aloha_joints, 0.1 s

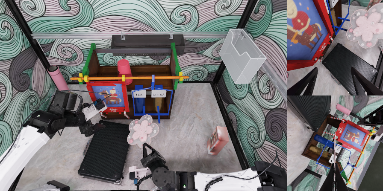R joints 85 56 20 20 58 -102, 165 -59 214, 90 41 -13, -7 44 89, 3. L joints -20 67 67 -51 20 37, 268 145 264, 45 -52 -73, -86 -48 -18, 80. Camera -127 -54 880, 65 0 -76, -1 -100 -1
[-0.351, 1.169, 1.175, -0.892, 0.351, 0.654, 0.81, 1.483, 0.983, 0.344, 0.354, 1.015, -1.775, 0.03]

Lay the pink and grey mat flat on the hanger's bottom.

[-0.351, 1.169, 1.175, -0.892, 0.351, 0.654, 0.81, 1.493, 1.062, 0.287, 0.497, 1.130, -1.692, 0.00]
